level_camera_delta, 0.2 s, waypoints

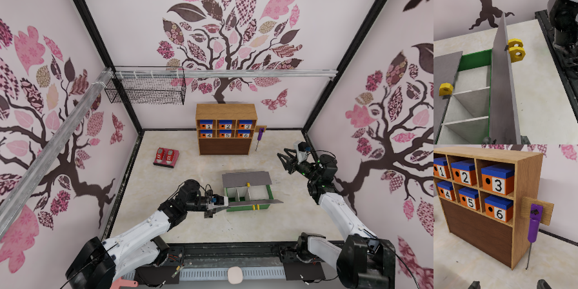R 308 634 476, -58 14 81, 81 -1 58, 43. L 50 709 265, 94 33 9, 1 23 -97, 21. Camera 890, 1 77 64, 100 -1 0

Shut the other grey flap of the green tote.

R500500500500500500501 L499493525452488497492
